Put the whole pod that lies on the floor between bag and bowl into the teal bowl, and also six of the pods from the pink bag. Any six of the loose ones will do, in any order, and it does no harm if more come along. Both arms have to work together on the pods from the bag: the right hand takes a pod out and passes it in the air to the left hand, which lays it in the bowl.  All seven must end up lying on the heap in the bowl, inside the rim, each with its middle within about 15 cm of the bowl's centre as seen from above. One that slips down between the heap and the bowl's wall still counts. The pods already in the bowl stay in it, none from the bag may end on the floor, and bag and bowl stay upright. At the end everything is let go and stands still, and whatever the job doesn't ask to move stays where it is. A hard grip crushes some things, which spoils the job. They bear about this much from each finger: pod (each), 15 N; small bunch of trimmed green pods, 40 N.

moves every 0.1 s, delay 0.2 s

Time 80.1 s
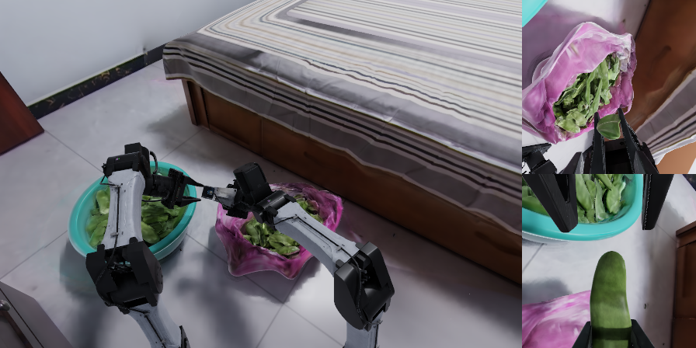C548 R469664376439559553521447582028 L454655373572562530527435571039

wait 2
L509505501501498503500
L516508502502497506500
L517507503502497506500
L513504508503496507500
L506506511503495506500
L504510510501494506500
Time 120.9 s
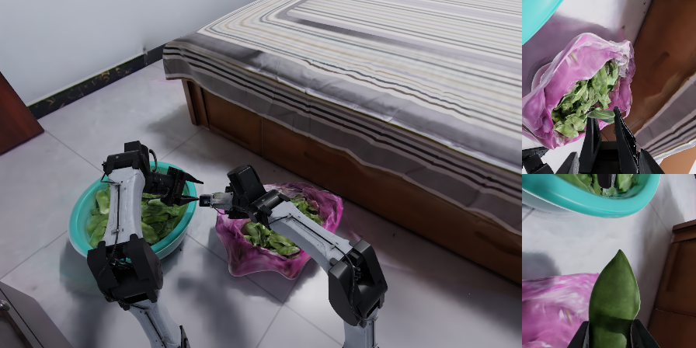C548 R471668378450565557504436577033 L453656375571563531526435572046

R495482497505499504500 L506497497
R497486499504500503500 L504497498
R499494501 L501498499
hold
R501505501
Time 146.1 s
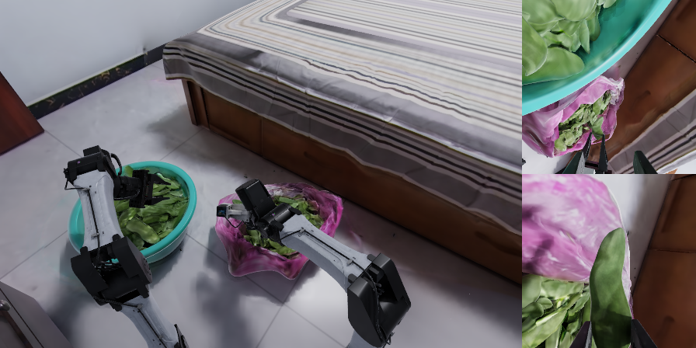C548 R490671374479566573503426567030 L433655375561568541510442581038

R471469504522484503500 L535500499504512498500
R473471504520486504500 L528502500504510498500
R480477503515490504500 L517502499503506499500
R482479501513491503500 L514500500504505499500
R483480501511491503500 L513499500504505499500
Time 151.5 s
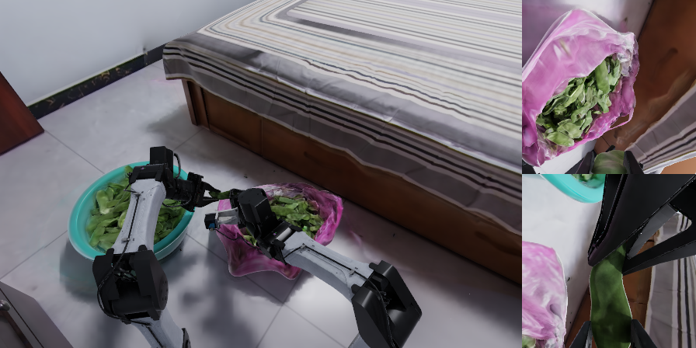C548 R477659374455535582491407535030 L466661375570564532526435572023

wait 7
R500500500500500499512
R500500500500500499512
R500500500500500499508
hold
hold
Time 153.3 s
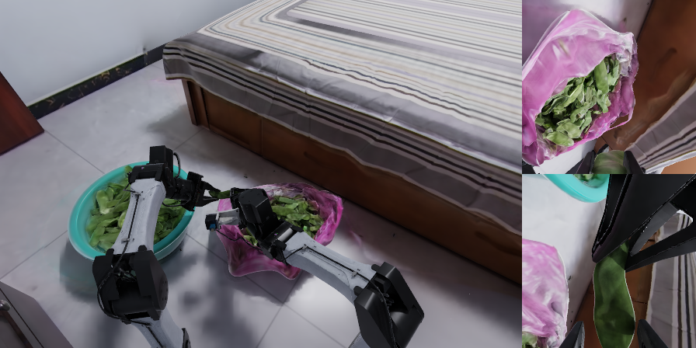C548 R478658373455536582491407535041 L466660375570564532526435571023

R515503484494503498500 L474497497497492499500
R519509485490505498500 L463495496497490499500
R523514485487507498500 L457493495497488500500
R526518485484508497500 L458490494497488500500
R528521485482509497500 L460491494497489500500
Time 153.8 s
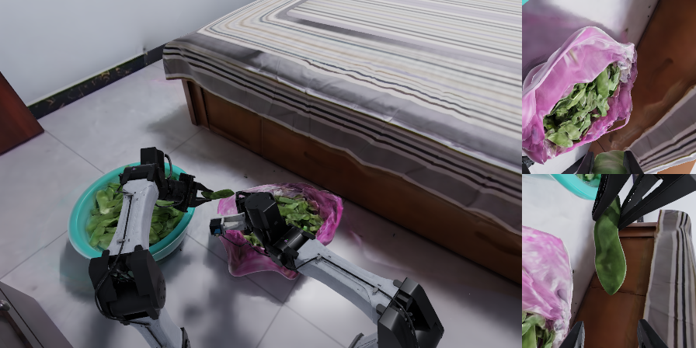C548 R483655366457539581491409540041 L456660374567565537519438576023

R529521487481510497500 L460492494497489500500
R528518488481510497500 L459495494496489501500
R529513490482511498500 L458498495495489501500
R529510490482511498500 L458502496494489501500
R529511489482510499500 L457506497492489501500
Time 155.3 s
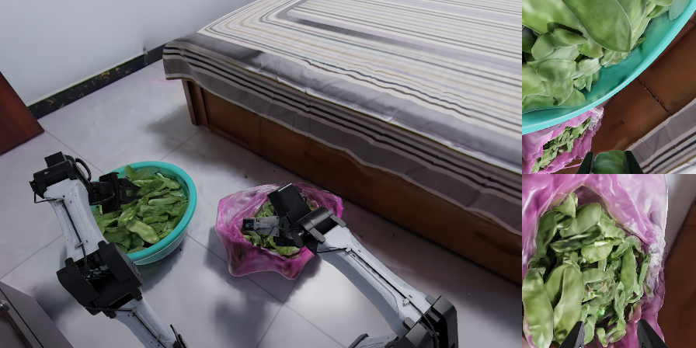C548 R512668352484584552506449586041 L406654372542571556481446582023

R514514490485505498500 L473510498496491498500
R509511493488504499500 L477510498497492498500
R508511493489504499500 L479509500497493499500
R507510493490503499500 L482509501497494499500
R507509494491503499500 L481509501498495499500
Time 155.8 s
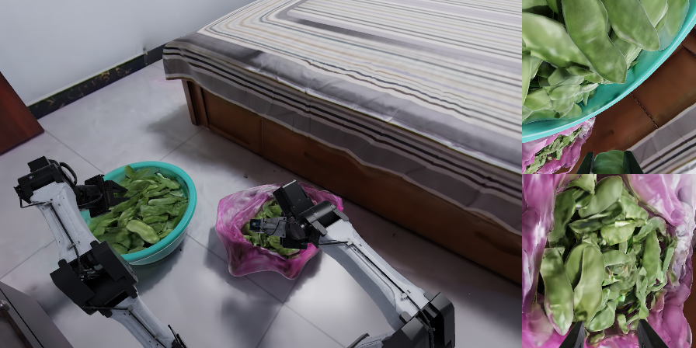C548 R517671349488590542509459591041 L399655371538572558473448581023

R507509495491503500500 L480509501498495499500
R506509496492503500500 L481509500498495499500
R505508496492503500500 L483509501498495499500
R505508496492503499500 L485509500498495499500
R504508496492502499500 L485508501498495499500
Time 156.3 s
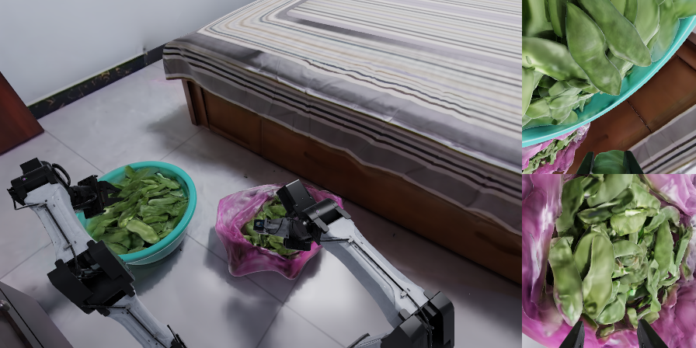C548 R519672348489592537511464593041 L395656371536572560470449580023

R503507497493502500500 L487508501498496499500
R502506497494501500500 L489508501498497499500
R501505498495501500500 L490509501498498499500
R500505498496501500500 L491509501
R500504499496501500500 L492509501
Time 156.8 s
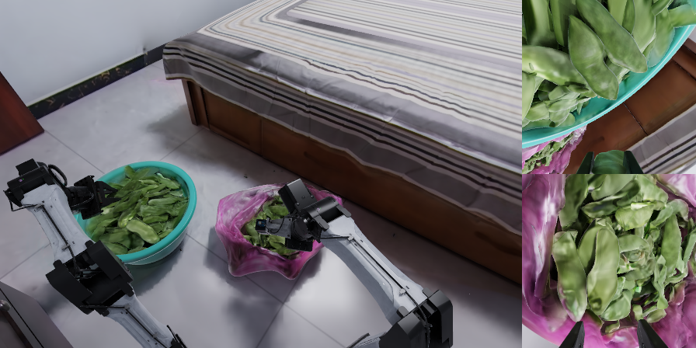C548 R521673347490593534513467594041 L393655371534572561467449579023

R500504499496501500500 L493509500
R500503499 L494507500
L496504500
L498501500
hold
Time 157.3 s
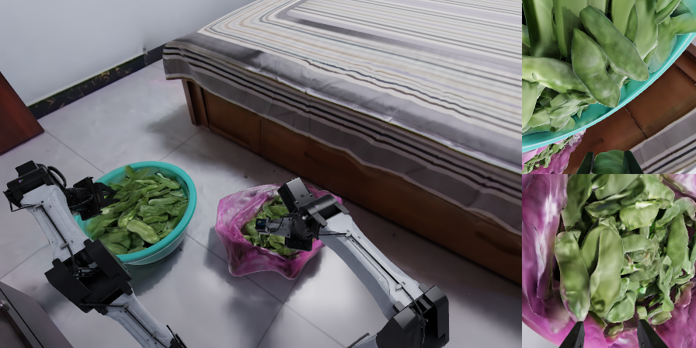C548 R521674347490595531513471595042 L391658371534572560466450580023

hold
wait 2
R498508503501499500500 L499507500
R496517504501498501500 L498515500
R495523506 L497522501
R495526506 L497522500500500501500
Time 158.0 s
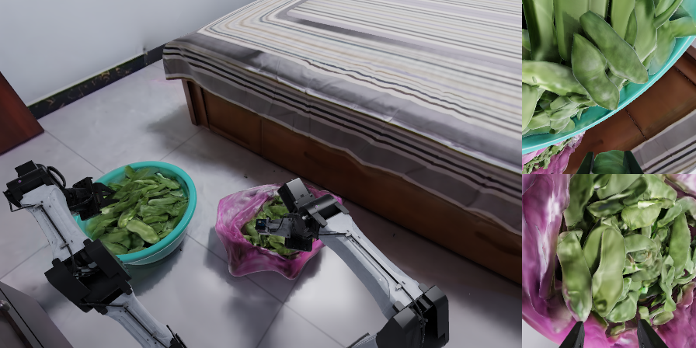C548 R520675347490595531514471595042 L390658372534573560465451580023

R495518506502498501500 L497511501502500503500
R496515507502498501500 L497507502502500503500
R497514506 L498504503502500503500
R497514506 L499505503
R498513504 L501504501
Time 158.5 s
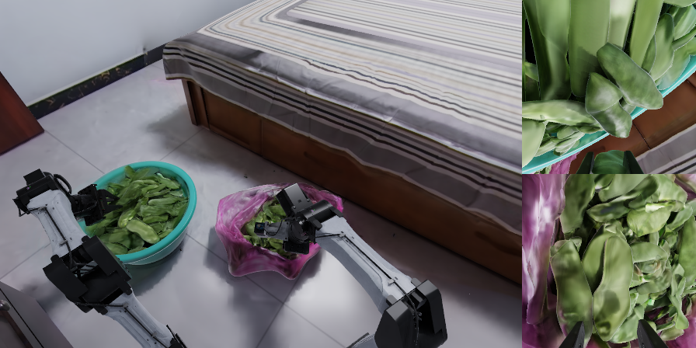C548 R519681348489594531514471595042 L389667373534573559465451580023

R498513503 L502505501
R498513503 L502506502
R498514503 L502508503
R499515503 L502509503
R499513502 L503508503
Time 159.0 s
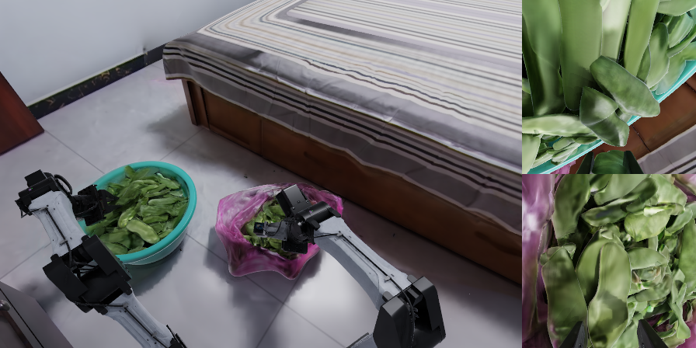C548 R519684350488594531514470595042 L387668374532573560465450579023

R500511501 L504508501
R500510500 L504507501
R500510499 L504507500499501498512
R501510499 L504506500499501499512
R501510499 L504506500499501499507
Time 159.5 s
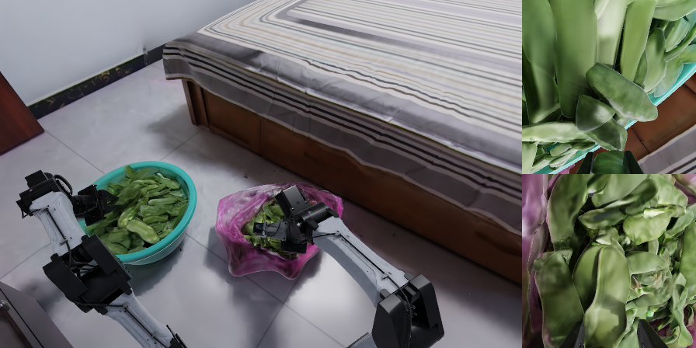C548 R518685351488594532514470594042 L387669374532573561465449579027

R501509498 L504506500
R502508497 L503504500
R502507496 L502501500
R502507495
R502506495
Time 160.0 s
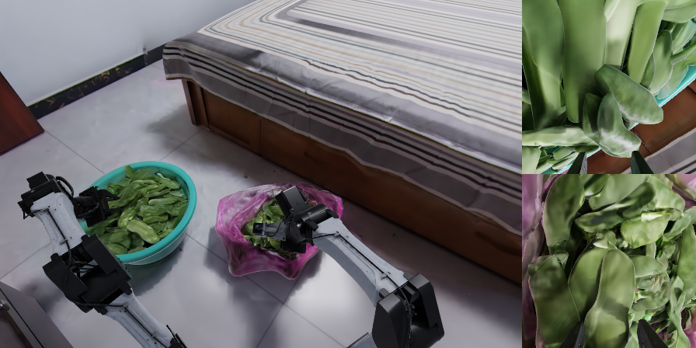C548 R518685351487593533513468594042 L387670374532573560465450579034

R503506495
R503506495497500499500
R503506495497500499500
R503506495497500499500
R503506495497500499500
R503506495497500498500
R503506495497500498490
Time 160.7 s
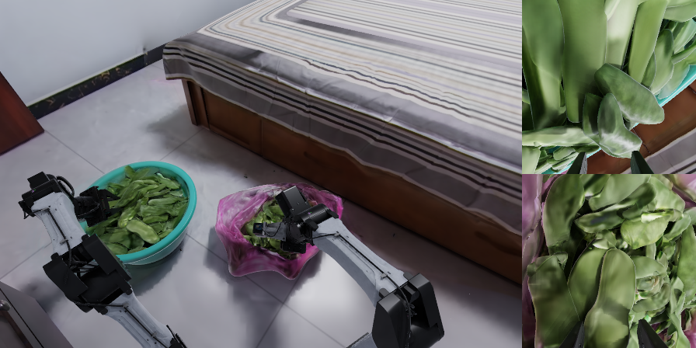C548 R518686352486593533513468594042 L387671374533573560465450580034

R503506495497500498490
R503505495498500498494
R503503496
R503503496
R503503496
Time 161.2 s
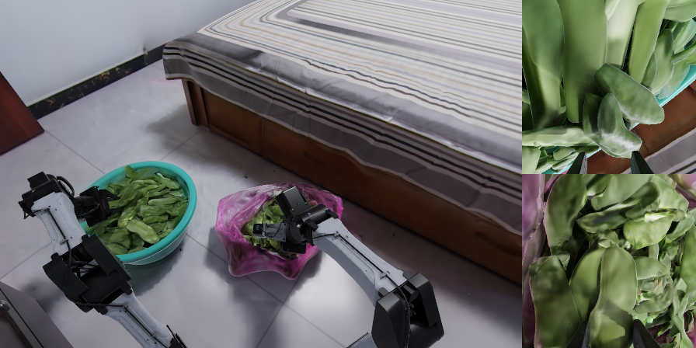C548 R518686351486594533512469594034 L387671374533573560465450580034

R503503496
R503503496
R503503496
R503503496
R503503496
R503503496
R503503496
R503503496
R503499495 L500494498
R504495494 L499489496
R504490493 L497484495
R504484492 L496478494
R505474491 L495478495
R505464490 L495482492
R503467492 L495490493
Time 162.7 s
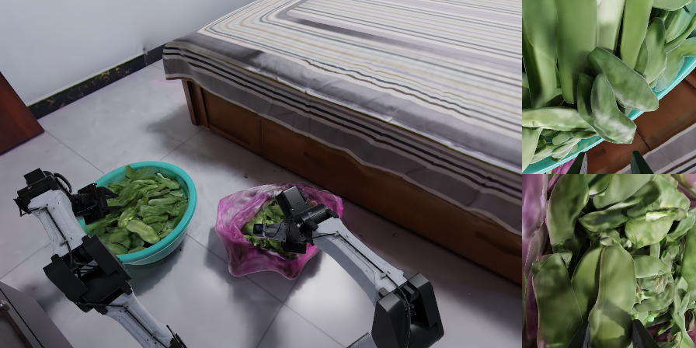C548 R519685350488595530512471595032 L388665373532573560467449580034

R501471497503500501500 L496497495
R500478500504500502500 L497500497
R498479503505500503500 L497500499
R496478505507500503500 L496499500
R496477506507500504500 L495498500
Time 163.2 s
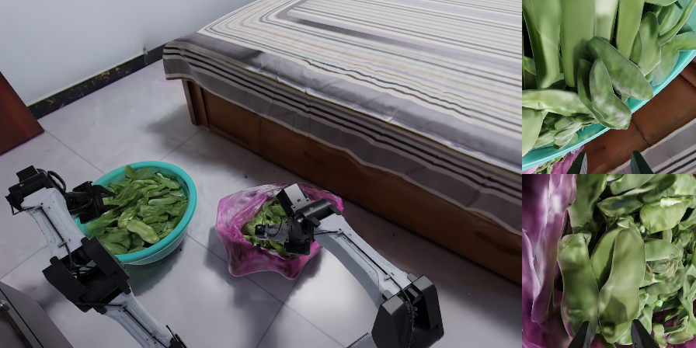C548 R520683346491596525511476596032 L388663372533574559466451580034

R496479506507500503500 L496498500
R498484504505501502500 L497499500
R499493502
hold
R501502500
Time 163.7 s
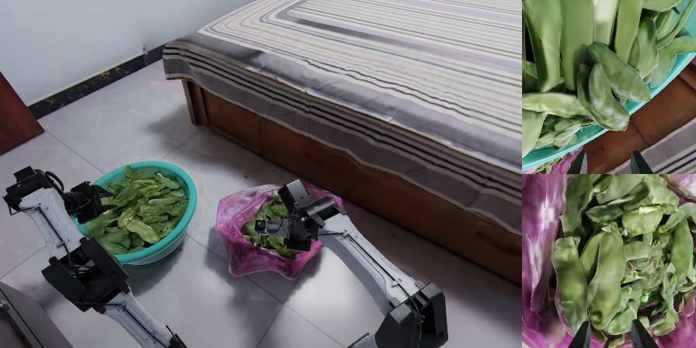C548 R519677348487594531512470595032 L386663371533573560466450580034

R500502500
R500502500
R500502500
hold
R499502500
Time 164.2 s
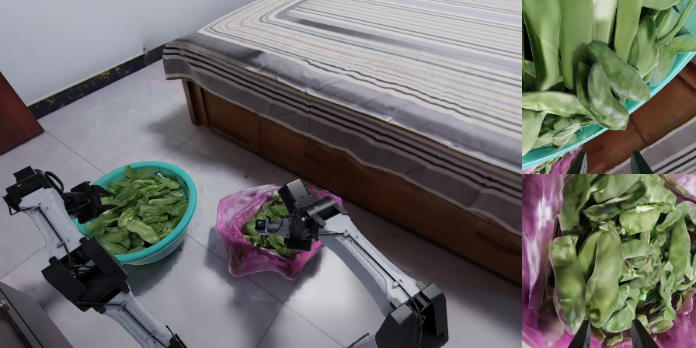C548 R520677348488594531513470595032 L386662372533573560466450580034

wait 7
R498509500501501499510
R496515501502502497510
R496516501502502497506
R497516503502502498500
R499514507502502499500
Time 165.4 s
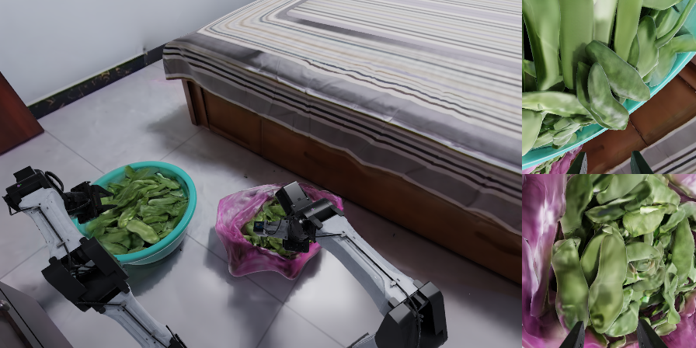C548 R518680347490595531512470595041 L386662372533573560466450580034

R500514507
R499511506
R499510505
R499510505
R500512505
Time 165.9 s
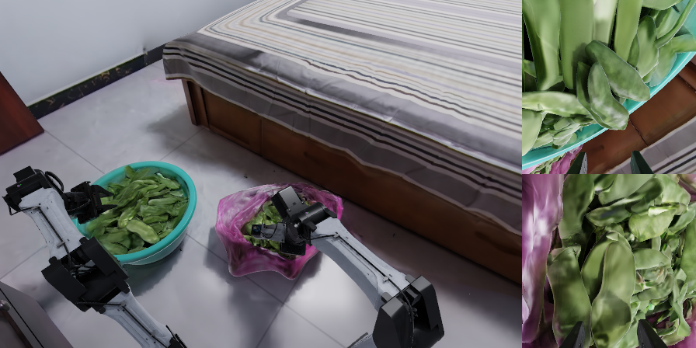C548 R518683349492594532513469594041 L386662372533573560466450580034

R500513505
R500511504
R501509503
R502508501
R502508501
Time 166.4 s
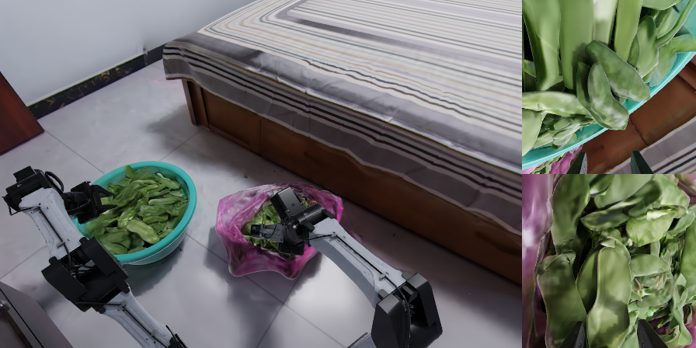C548 R517685350491594533513468594041 L386662372533573560466450580034

R502508500
R502508500
R502507500
R502507499
R503507498
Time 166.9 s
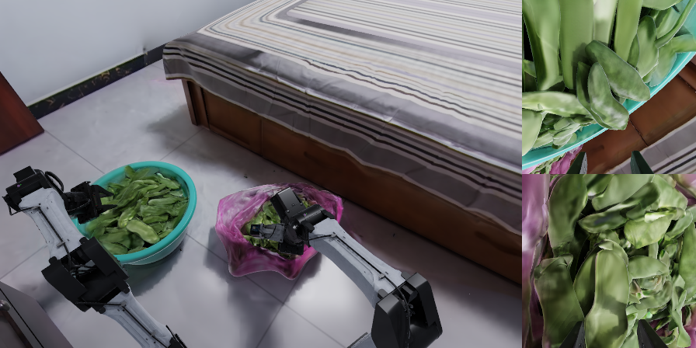C548 R517685351491594534513467594041 L386662372533573560466450580034

R503506497
R503505496
R503505495
R503505496
R503505496
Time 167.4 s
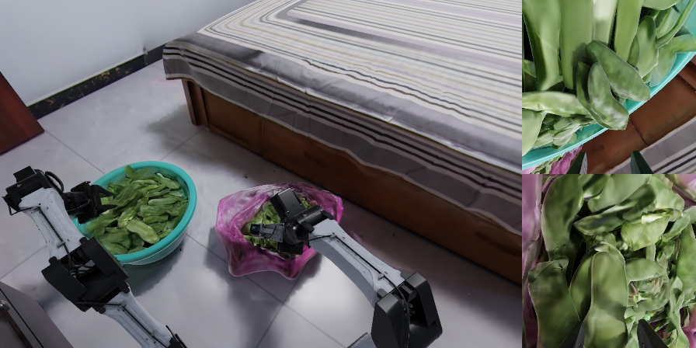C548 R517686351490593535514466593041 L386662372533573560466450580034

R502499496498500499500
R502493496499500500500
R498491496500505499494
R494488496501510498494
R492488498501513498500
R491488500502515499500
R489488501502515500500
R489488501502514501500
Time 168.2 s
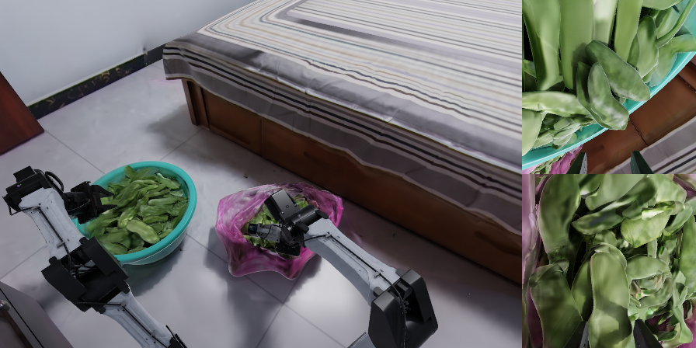C548 R516686351498593535521466592036 L386662372533573560466450580034

R490487502502510502500
R495485504504507503500
R497483505504504503500
R496483505505502503500
R496483505505502503500
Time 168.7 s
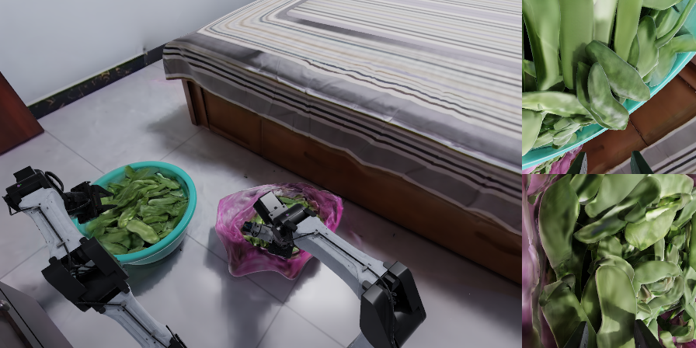C548 R514687349503594533529468590036 L386662372533573560466450580034

R496484505505501503500
R496487505504500503500
R497490503503500502500
R498493502
R499494501
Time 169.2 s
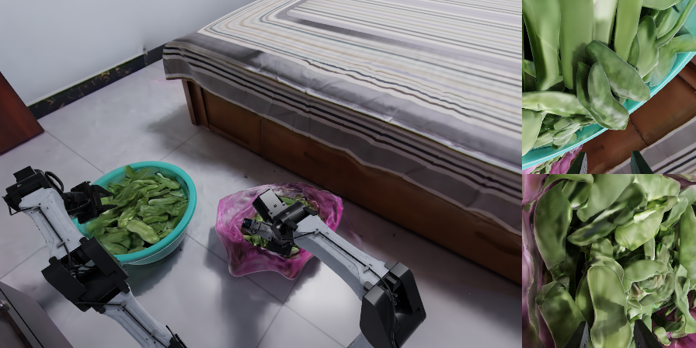C548 R513685351503594535532466588036 L386662372533573560466450580034

R500496500
R500498500
hold
hold
hold
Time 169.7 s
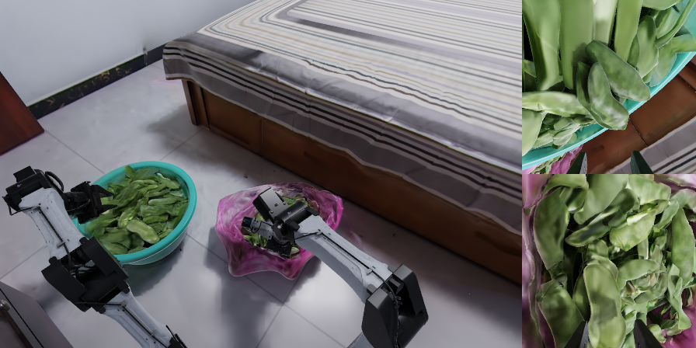C548 R513683351502593537532465588036 L386662372533573560466450580034

R498505501
R498508502500499500500
R497510502
R497513503
R498516502500498500500
R499516501
R500516501
R499514503
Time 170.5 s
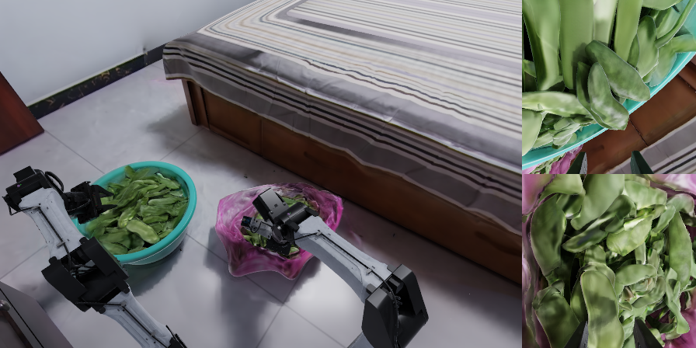C548 R512684352500592538532464587036 L386662372533573560466450580034

R500513502
R500513501
R501513500
R501512500498499498500
R501512499497499498500
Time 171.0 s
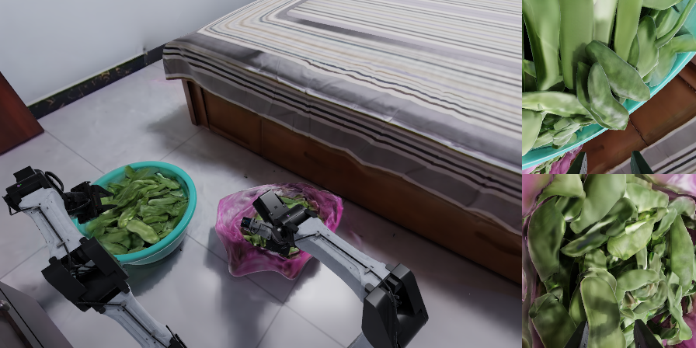C548 R512685352500592540532463587036 L386662372533573560466450580034

R502512499497499498500
R502512499497499498500
R501511499
R499507499
R499502500
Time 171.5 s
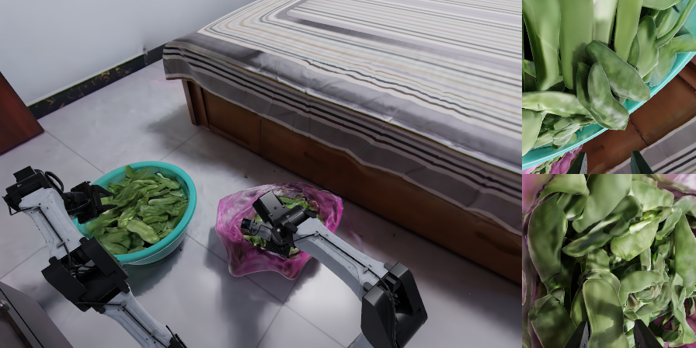C548 R512687352501593538530464588036 L386662372533573560466450580034

hold
hold
R499500501
R499501501
R499502501
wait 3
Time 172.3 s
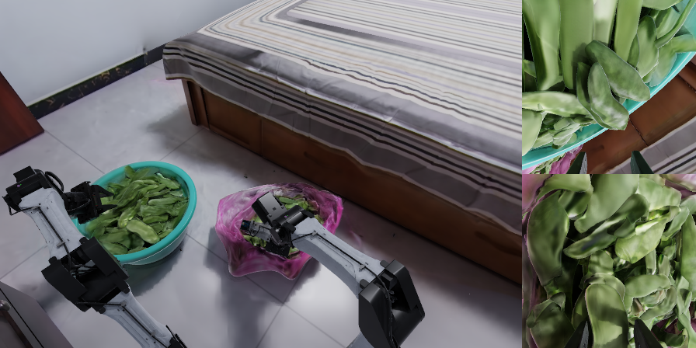C548 R512688352501593538530464588036 L386662372533573560466450580034

hold
R500501500500501500490
R500500500500501500490
R500500500500501500494
hold
hold
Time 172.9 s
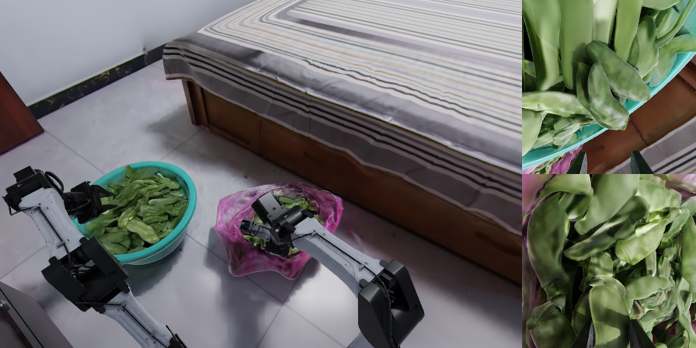C548 R511688352501593537530464588029 L386662372533573560466450580034

hold
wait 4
R500496499
R500492498
R501486497
R501481496
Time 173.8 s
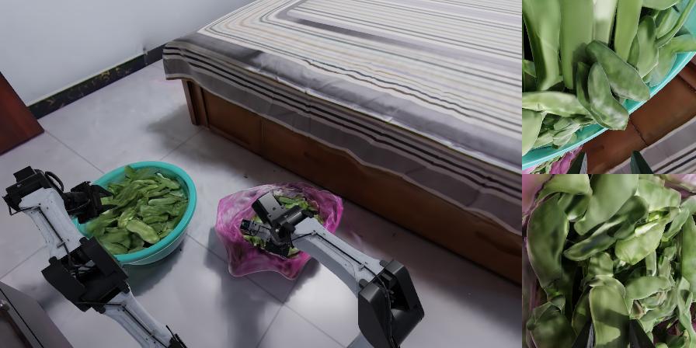C548 R512688352501593537531464588029 L386662372533573560466450580034

R501472495
R500465493
R500471493
R501479494
R503487494
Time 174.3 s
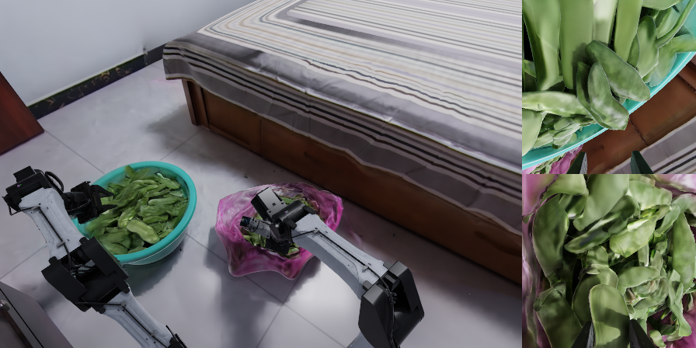C548 R511682352501593537532465588029 L386662372533573560466450580034

R503488496
R501487497
R501487498503499501500
R500487499503499502500
R500488500503499502500
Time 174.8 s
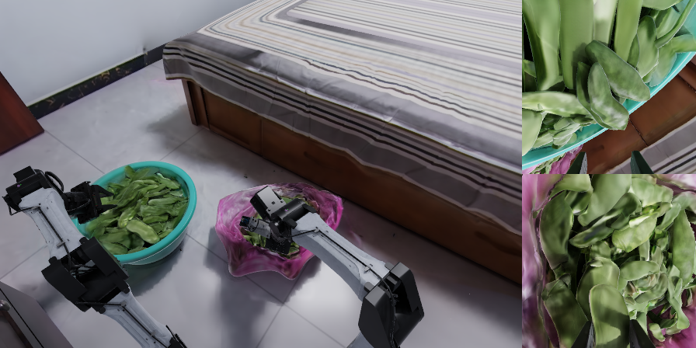C548 R512682350502594535531466589029 L386662372533573560466450580034

R500492501
R500497501
hold
hold
hold
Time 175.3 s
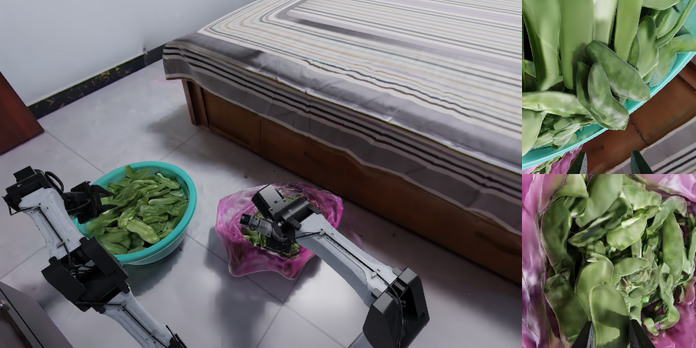C548 R512678350500593537532464588029 L386662372533573560466450580034

hold
hold
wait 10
R491498505504499503500 L514497501501504500506
R482495510508498507500 L528494502502508500506
R474493515511498511500 L539492502503511499500
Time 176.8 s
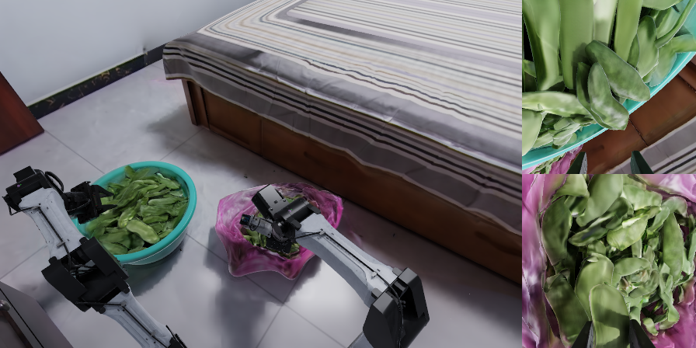C548 R512678350500593538531464588029 L386662372533573560466450580037

R470491516513497513500 L548487501505514500500
R469490516514497514500 L550479500507515501500
R467487517515497516500 L550476499508515501500
R466484517516497517500 L549478498508515501500
R465481518517497518500 L550482497507515500500
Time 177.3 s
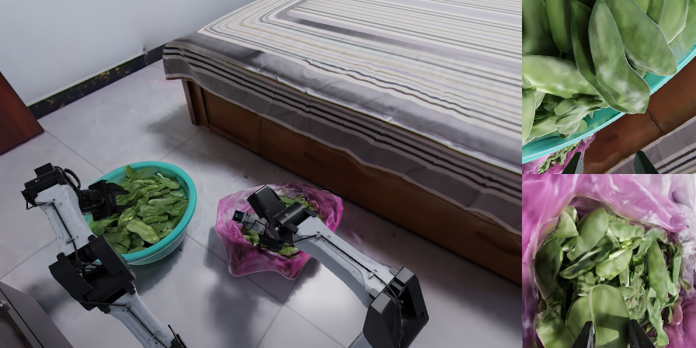C548 R503677356489586549532456584029 L401662373542572555478449583040

R465480518517497518500 L549483496506516499500
R465479518517497519500 L548482496506516500500
R465478518517497519500 L549482495506517500500
R465477518518497520500 L549482494506517500500
R464476518518496520500 L550483494506517499500
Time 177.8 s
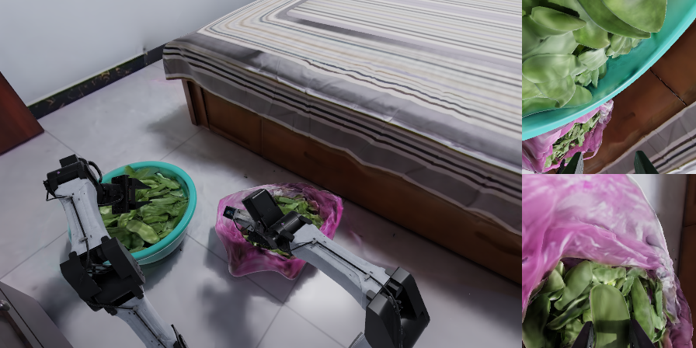C548 R493675362475574563537447577029 L418658374553569549495445583040

R463476517518496520500 L550485494506516499500
R463476518518496520500 L549487494506516499500
R462478518517496519500 L549489494507516499500
R464484517516496517500 L545491495507515498500
R468487515514496515500 L539493495506513498500
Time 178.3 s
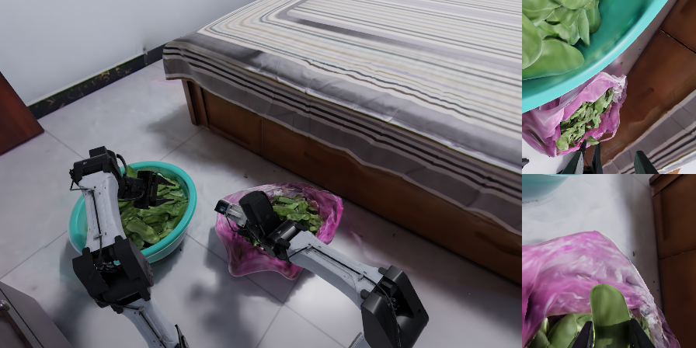C548 R484669368463557573544441568028 L434656374561568541511442581040

R473488511512496514500 L532493497506511498500
R480488508509497511500 L521492497506507499500
R482488506508497510500 L518492497506506499500
R484491504507497509500 L517493497506505499500
R484493503507497508500 L518492497506505499500
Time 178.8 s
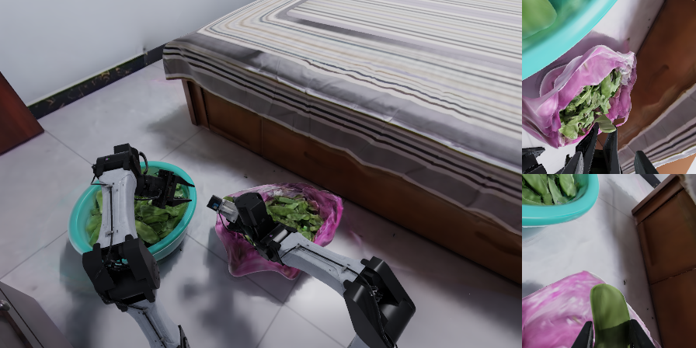C548 R475666373455542579550439561028 L447657374568566533521440577040

R485495503506497507500 L518491497506505498500
R486497502505497506500 L515490497506505498500
R487497502505497506500 L514490497505504499500
R488497502505497506500 L514491497505504499500
R488497501505497505500 L514492497505504499500
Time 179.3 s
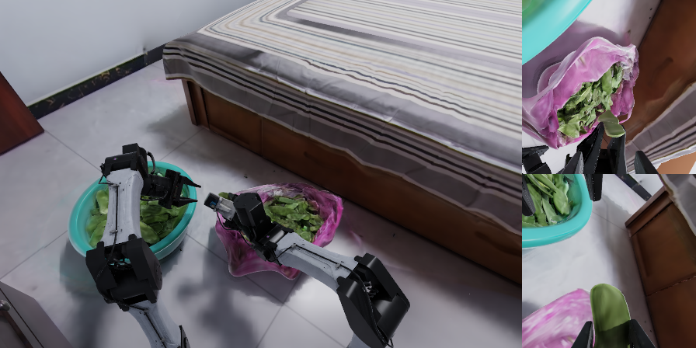C548 R472664375452534581553438558028 L451657374570565530525438575040

R490498500504497504500 L511492496505503499500
R491499498503498504500 L508492496504502499500
R493500498502498503500 L506490496504502499500
R493500498502498503500 L505489496504502499500
R494502498501498503500 L505489496504502499500
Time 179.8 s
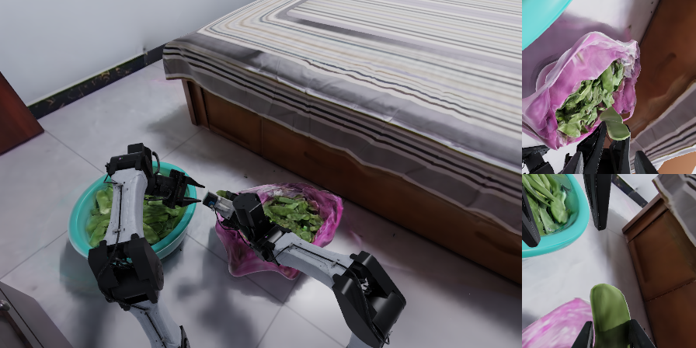C548 R470663376450530581554438556028 L454658374571565529527438574040

R495502498501498503500 L505489496504502499500
R495502498 L505490497504501499500
R497502499 L504491497503501499500
R498500499 L502495498
hold
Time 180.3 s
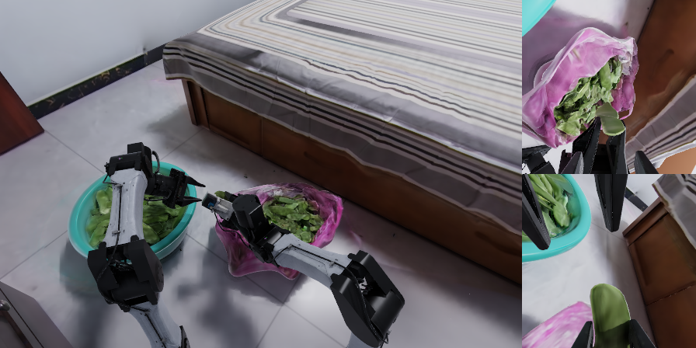C548 R469664376448528581554438557028 L455655373571563530528435571040

L500504500
L500504500
L499504500
L499504500
L500503500
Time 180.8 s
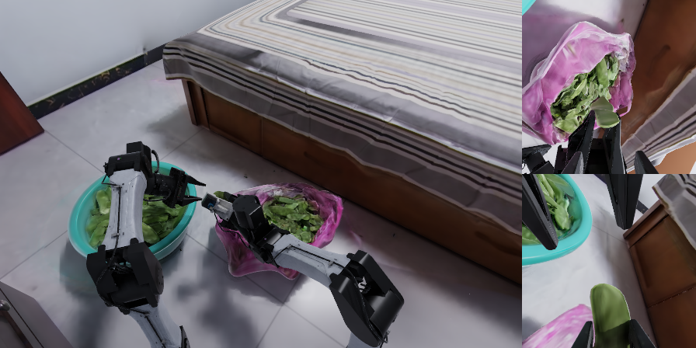C548 R469664376448528581555438557028 L455654373572563531528434570040

L499503500
L499503500
L499502501
L499502501
hold
L500502501
L500502501
L500502501
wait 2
L506506503
L513510505499501501500
L518513507
L517510508500501503500
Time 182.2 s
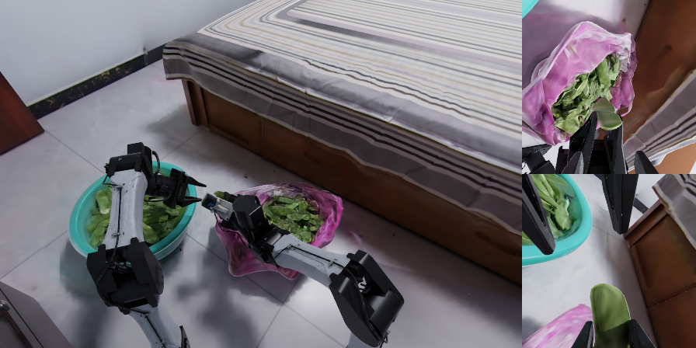C548 R469664376448528581555439557028 L457657373572563529528435571040

L510507508501499503500
L506505508501498503500
L504506507501498503500
L504505506501498503500
L504505506502498503500
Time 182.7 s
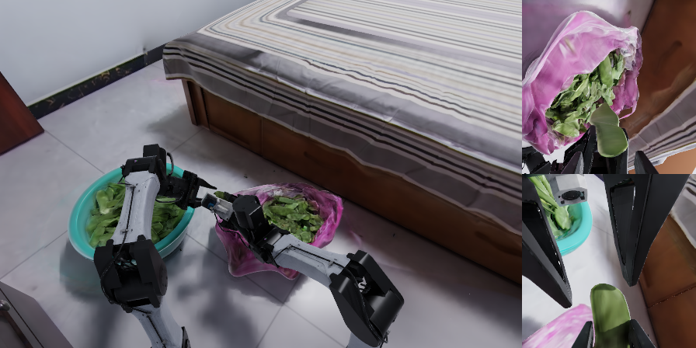C548 R469664376448528581555439557028 L463661375573563526529436571040

L504504505502498503500
L504503505502498503500
L503500505503499503500
L501498504503499503500
L499497503503498503500
